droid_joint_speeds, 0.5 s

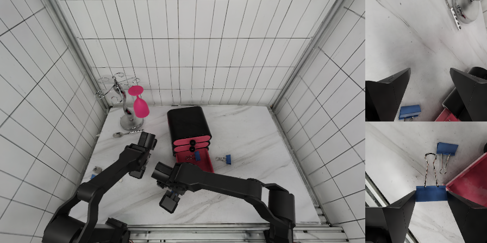R joints 68 114 92 -56 6 7, 175 85 89, 17 15 -97, 86 -50 8, 47. L joints -18 84 49 -28 -16 -85, 333 242 86, 51 13 -85, 82 -37 43, 67. Camera -41 58 802, 64 0 -77, 0 -100 0

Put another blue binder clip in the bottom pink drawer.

[-0.39, -0.08, 0.06, -0.14, -0.07, 0.73, 0.58, 0.00, 0.00, 0.00, 0.00, 0.00, 0.00, 0.22]
